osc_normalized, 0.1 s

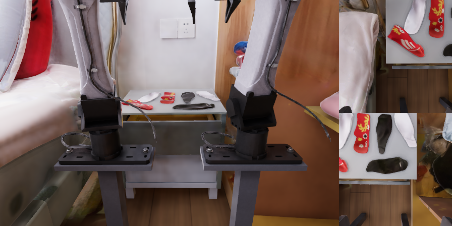R 276 -102 635, 47 0 -88, 1 -100 0, 92. L 270 202 638, 47 -1 -88, -2 -100 0, 92. Camera -409 -1 594, 93 4 -35, 3 -100 -3

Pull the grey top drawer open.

[0.000, 0.000, 0.000, 0.000, 0.000, 0.000, -1.00, -0.001, -0.056, -0.047, 0.051, -0.024, -0.056, -1.00]
